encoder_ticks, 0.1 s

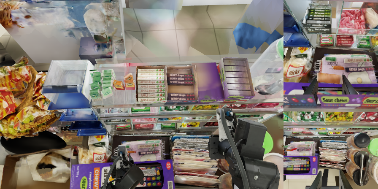R joints -14 77 99 -83 -6 -12, 276 -257 460, 50 0 -87, 0 -100 0, 27. L joints -48 71 26 -7 -35 -37, 260 66 220, 77 0 -64, 2 -100 2, 37. Camera 140 -11 1132, 41 -1 -91, -3 -100 -1
1888,2923,3172,1100,1976,1910,27,1499,2858,2346,1968,1655,1624,37

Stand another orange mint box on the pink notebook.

1888,2923,3172,1100,1976,1910,27,1503,2925,2283,2072,1651,1624,33
